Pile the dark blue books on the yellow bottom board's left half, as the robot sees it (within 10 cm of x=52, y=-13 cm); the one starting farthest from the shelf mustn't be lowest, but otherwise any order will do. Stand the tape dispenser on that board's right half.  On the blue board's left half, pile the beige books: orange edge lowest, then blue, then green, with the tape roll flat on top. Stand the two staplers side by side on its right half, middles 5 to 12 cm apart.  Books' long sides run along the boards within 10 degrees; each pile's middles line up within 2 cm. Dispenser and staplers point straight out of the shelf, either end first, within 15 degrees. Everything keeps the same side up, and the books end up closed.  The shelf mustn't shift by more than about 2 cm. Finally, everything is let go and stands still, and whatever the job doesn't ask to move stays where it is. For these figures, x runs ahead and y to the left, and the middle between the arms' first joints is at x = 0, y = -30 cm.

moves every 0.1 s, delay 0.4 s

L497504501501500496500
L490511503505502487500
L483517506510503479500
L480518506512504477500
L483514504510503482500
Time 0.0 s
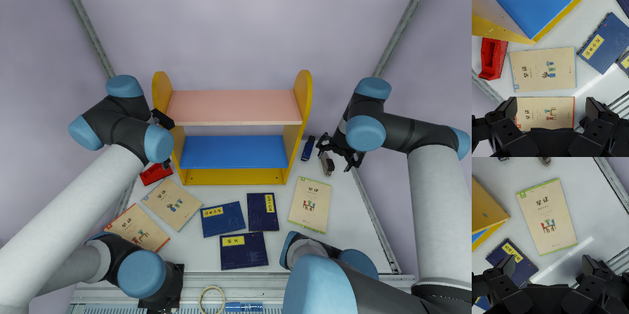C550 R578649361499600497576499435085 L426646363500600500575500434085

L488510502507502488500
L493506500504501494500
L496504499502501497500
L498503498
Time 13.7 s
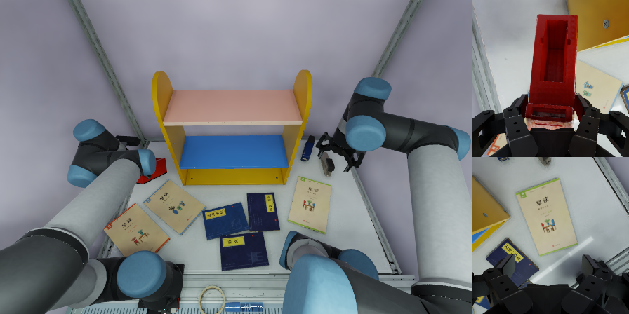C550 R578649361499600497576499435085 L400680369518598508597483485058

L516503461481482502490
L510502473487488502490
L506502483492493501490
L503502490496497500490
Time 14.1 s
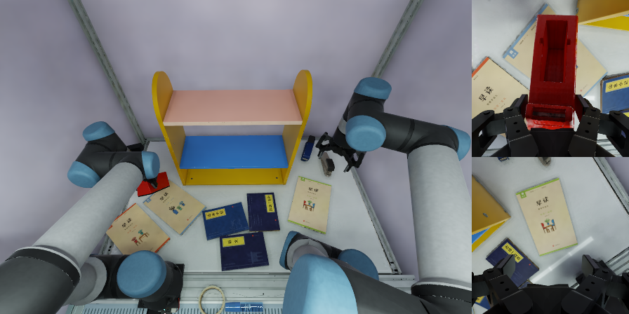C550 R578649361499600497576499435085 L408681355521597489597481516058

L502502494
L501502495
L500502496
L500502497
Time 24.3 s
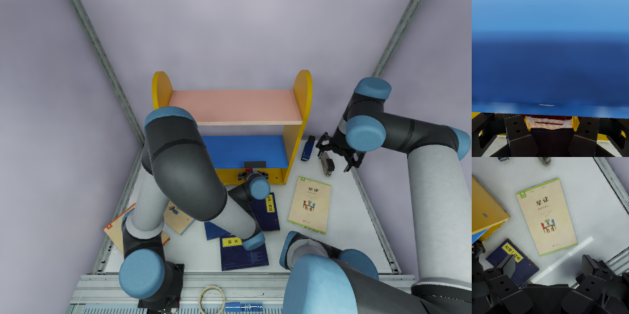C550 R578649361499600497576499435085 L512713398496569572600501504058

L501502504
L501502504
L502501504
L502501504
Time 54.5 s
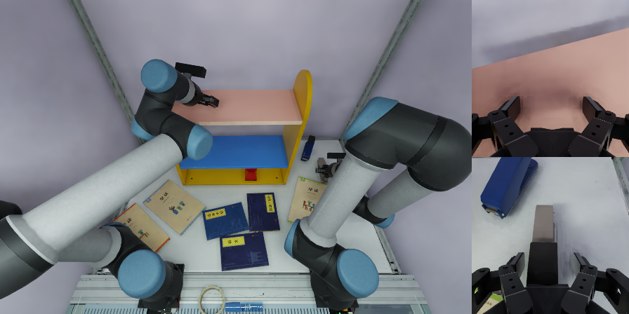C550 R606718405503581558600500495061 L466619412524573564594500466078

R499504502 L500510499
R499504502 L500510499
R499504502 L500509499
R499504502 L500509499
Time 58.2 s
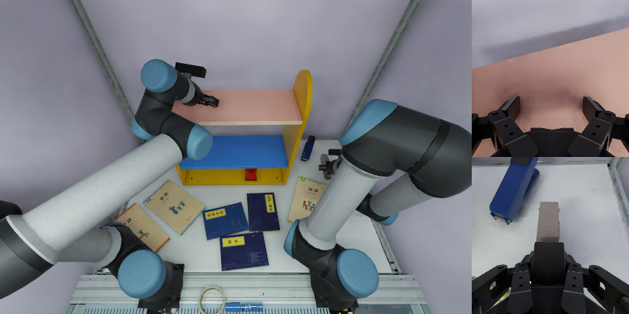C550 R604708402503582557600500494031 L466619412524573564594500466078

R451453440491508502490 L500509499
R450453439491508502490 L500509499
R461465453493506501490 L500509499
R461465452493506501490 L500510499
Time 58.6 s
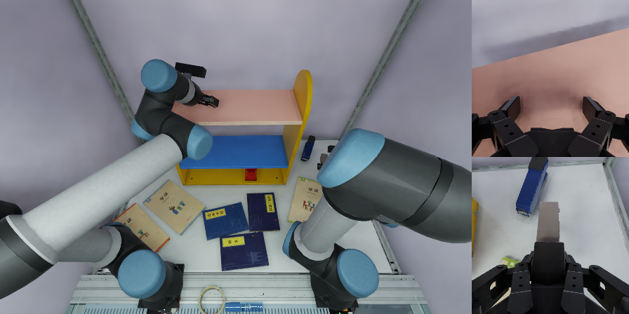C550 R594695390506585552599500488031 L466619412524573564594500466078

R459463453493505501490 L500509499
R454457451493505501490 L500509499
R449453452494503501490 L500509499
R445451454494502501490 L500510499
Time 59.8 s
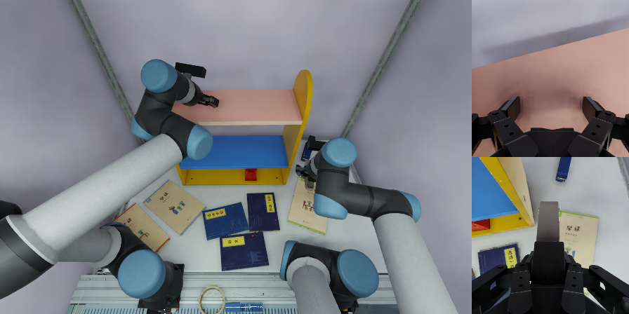C550 R558663359507592538598500482031 L466619412524573564594500466078

R479486495500496499490 L500509499
R489493497 L500510499
R495497498 L500509499
R498499498 L500509499
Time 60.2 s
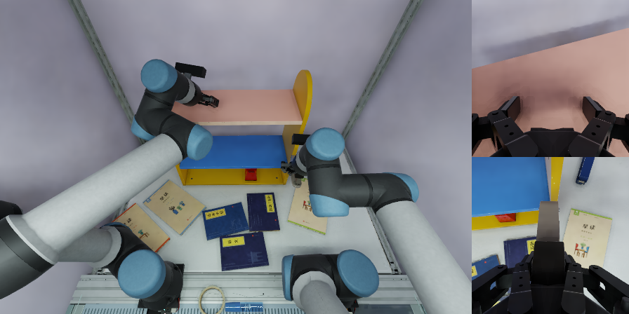C550 R544653356504592538599500490031 L466619412524573564594500466078

L500509499
L500509499
L500510499
L500509499
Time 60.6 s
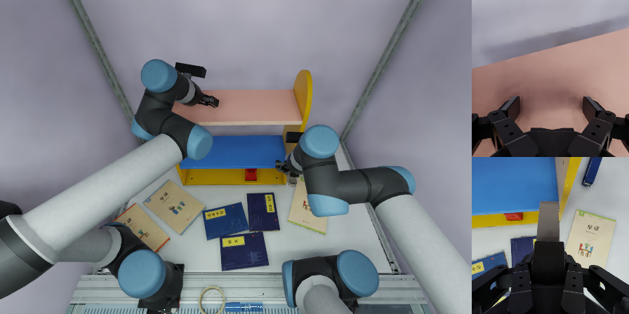C550 R541651356503592538600500492031 L466619412524573564594500466078

L500509499
R500502503 L500509499
R498506509502500500490 L500510499
R495512519504499500490 L500509499
R492520529506498500490 L500509499
R488528537508497500490 L500509499
R485534542509496500490 L500509499
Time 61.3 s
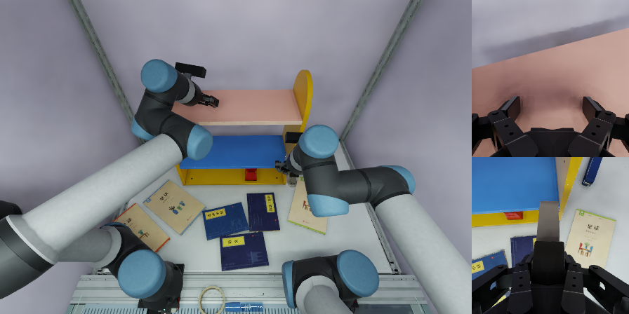C550 R541651356504592538600500492031 L466619412524573564594500466078

R483539543510496499490 L500510499
R482542541511495499490 L500510499
R482543536512495499490 L500509499
R482541530511495500490 L500509499
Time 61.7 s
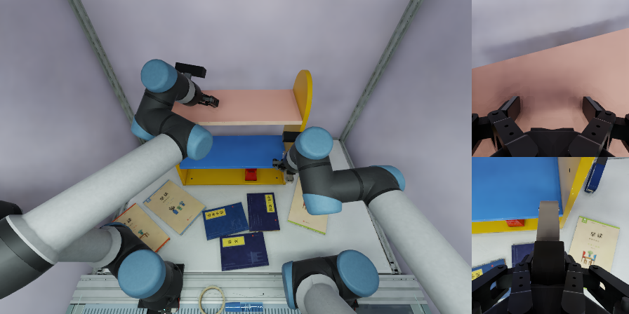C550 R539655363503590543600500493031 L466619412524573564594500466078

R484538523510496500490 L500510499
R486532517509497500490 L500509499
R490524511506498500490 L500509499
R493517506504498500490 L500509499
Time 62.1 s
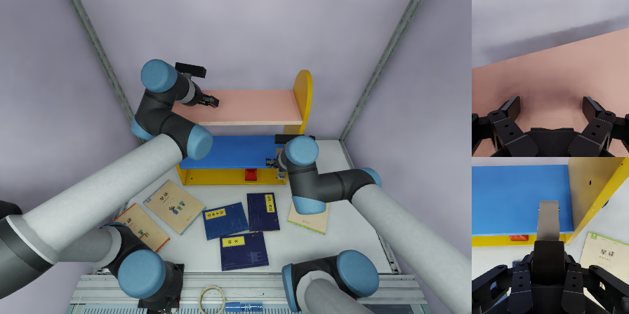C550 R535665373502585552600500497031 L466619412524573564594500466078

R496511502 L500509499
R498507500 L500510499
R499504499 L500509499
R499503499 L500509499
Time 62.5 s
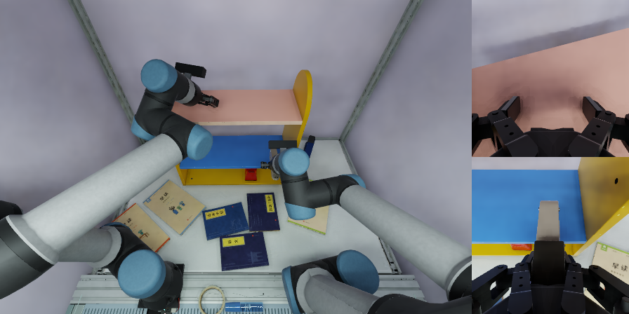C550 R532671377500582558600500499031 L466619412524573564594500466078

R499503499 L500509499
R499503499 L500509499
R499502499 L500510499
L500509499
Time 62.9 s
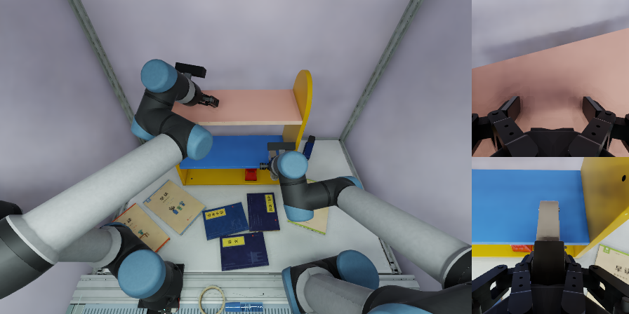C550 R532672378500581559600500500031 L466619412524573564594500466078

L500509499
L500509499
L500509499
R500501506 L500510499
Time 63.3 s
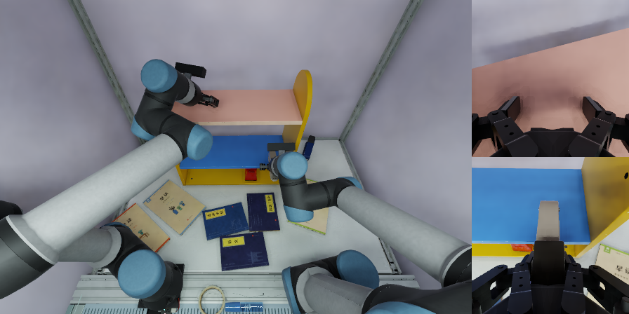C550 R531673377500581558600500500031 L466619412524573564594500466078

R501502512 L500509499
R501504517 L500509499
R501504522 L500509499
R500503525 L500510499
R500503526 L500510499
R500503527 L500509499
R501502522 L500509499
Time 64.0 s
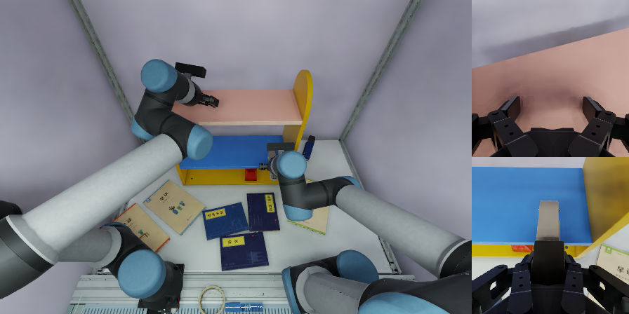C550 R531674380500582558600500501031 L466619412524573564594500466078

R501502522 L500509499
R501502523 L500509499
R501502524 L500509499
R501502526 L500509499
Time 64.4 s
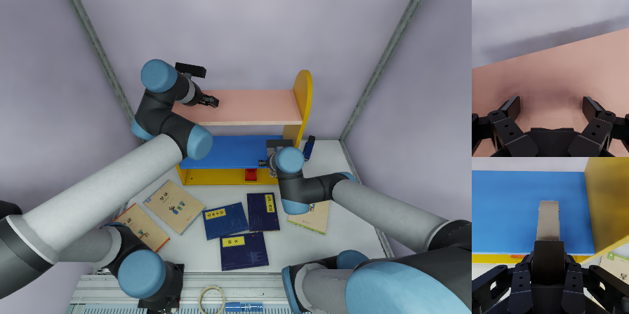C550 R531676385500582558600500501031 L466619412524573564594500466078

R501502527 L500509499
R501502527 L500510499
R501502527 L500509499
R501501522 L500509499
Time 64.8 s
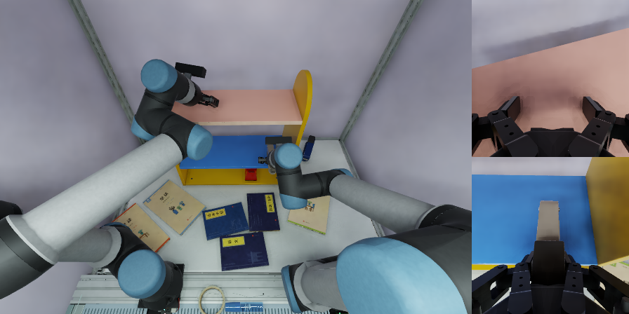C550 R531677390500582558600500501031 L466619412524573564594500466078

R501500521 L500509499
R500499520 L500509499
R500498520 L500509499
R500498520 L500510499
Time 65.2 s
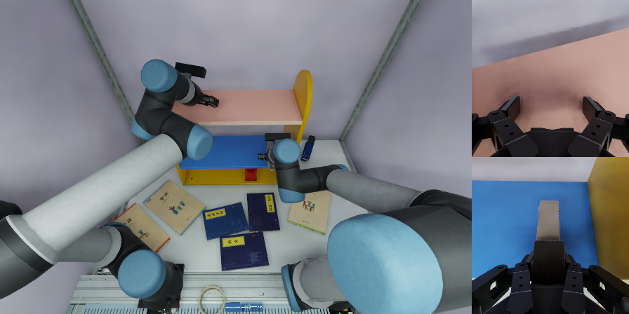C550 R531678395500582558600500501031 L466619412524573564594500466078

R501497519 L500509499
R501497517 L500509499
R501497516 L500509499
R501498515 L500510499
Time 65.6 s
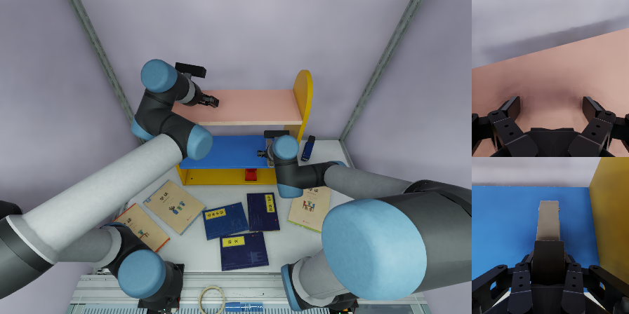C550 R531679399500582558600500501031 L466619412524573564594500466078

R501498514 L500509499
R501498513 L500509499
R501498512 L500509499
R501497511 L500509499
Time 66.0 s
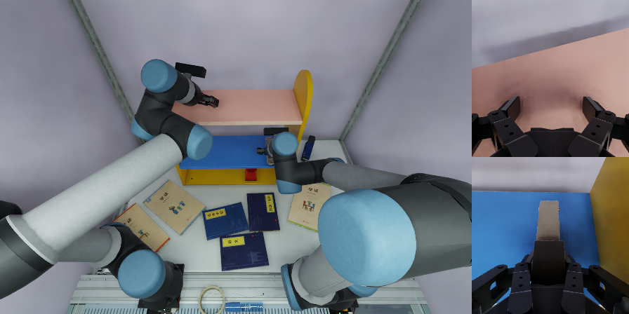C550 R531679403500582558600500501031 L466619412524573564594500466078

R501497510 L500509499
R501497509 L500509499
R501498507 L500509499
R501499506 L500509499
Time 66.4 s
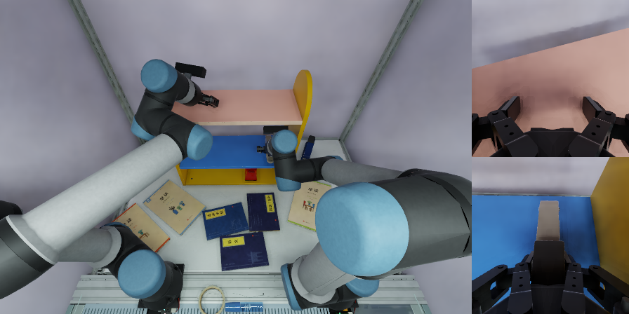C550 R531679405500582558600500501031 L466619412524573564594500466078

R501500505 L500509499
R501501505 L500509499
R501501505 L500509499
R501501504 L500509499
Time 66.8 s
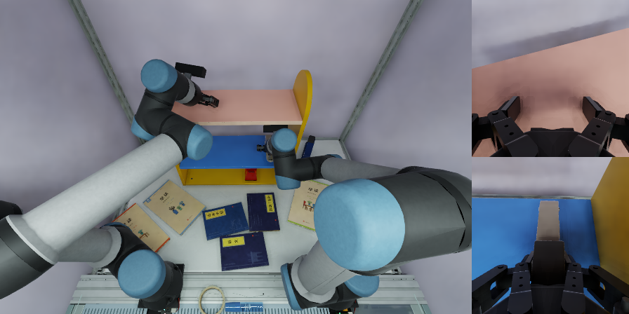C550 R531679407500582558600500501031 L466619412524573564594500466078

R501501504 L500509499
R501501504 L500509499
R501502504 L500509499
R501502504 L500509499
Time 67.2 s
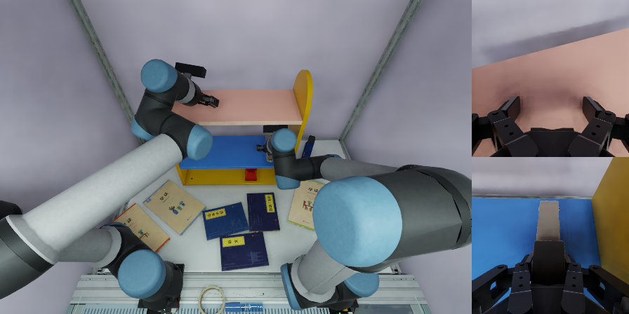C550 R531680407500582558600500501031 L466619412524573564594500466078

R501503504 L500509499
R501502503 L500509499
R501501503501501500517 L500510499
R501500502501501500517 L500510499
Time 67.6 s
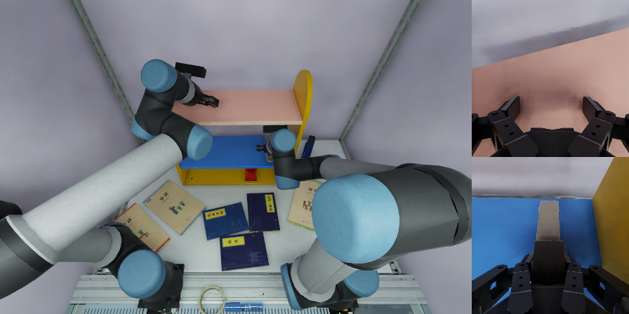C550 R531681407500581558600500501031 L466619412524573564594500466078

R501499502500501500517 L500509499
R501499501500500500517 L500509499
R501500501500500500517 L500510499
L500509499
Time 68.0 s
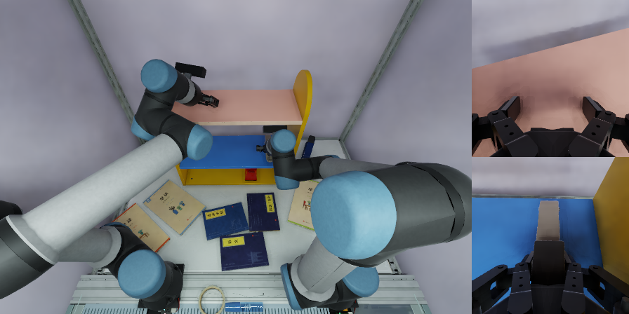C550 R531681408500581558600500500031 L466619412524573564594500466078

L500509499
L500509499
L500509499
L500510499
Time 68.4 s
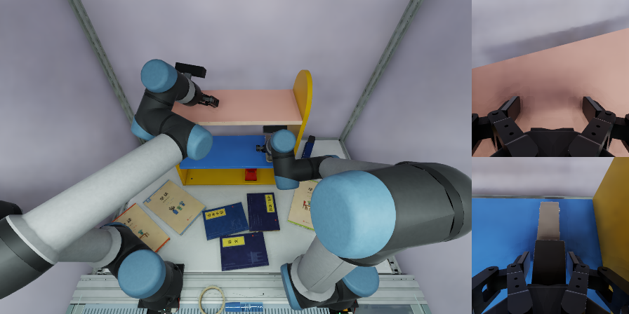C550 R531681408500581558600500500048 L466619412524573564594500466078

L500509499
L500509499
L500509499
L500509499
L500509499
L500509499
L500510499
L500510499
L500509499
L500509499
L500509499
R500499494 L500509499
R500498488 L500509499
R500497482 L500509499
R500497477 L500510499
R500497475 L500509499
R500498473 L500509499
R500498473 L500509499
R500498474 L500509499
